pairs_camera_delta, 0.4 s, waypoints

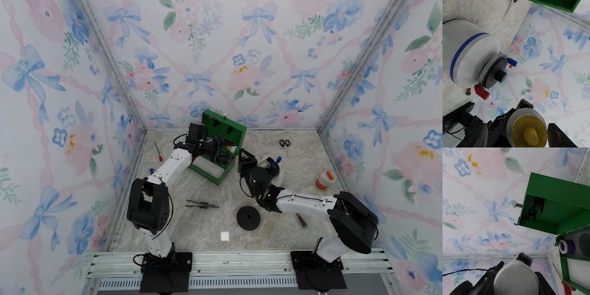R 88 26 799, -26 -74 62, 2 64 77, 36. L 46 15 812, 92 9 38, 24 -90 -36, 60. Camera 902, 1 -61 -79

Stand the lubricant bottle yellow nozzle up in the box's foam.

R: position x=+0 y=+1 z=+0 rotation rx=+0.0 ry=+0.0 rz=-0.3 grip=-11 | L: position x=+4 y=-9 z=+2 rotation rx=+2.2 ry=-0.7 rz=-1.5 grip=-1
